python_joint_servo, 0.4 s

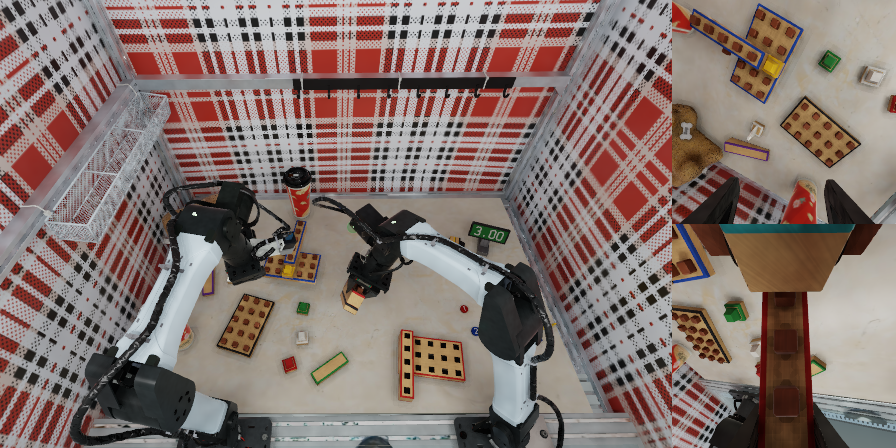R joints 39 115 101 -67 -23 61, 284 12 150, -13 41 -90, -37 -87 -34, 31. L joints -12 84 91 -78 -1 60, 300 244 251, 31 -6 -95, -91 -32 -27, 59. Camera -122 57 899, 64 0 -77, -1 -100 -1
right.servo_j([0.678, 2.000, 1.764, -1.166, -0.405, 1.069])
right.gripper.move(0.031)
left.servo_j([-0.201, 1.469, 1.583, -1.367, -0.010, 1.056])
left.gripper.move(0.059)

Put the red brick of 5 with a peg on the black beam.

right.servo_j([0.674, 1.887, 1.594, -0.907, -0.147, 0.832])
right.gripper.move(0.018)
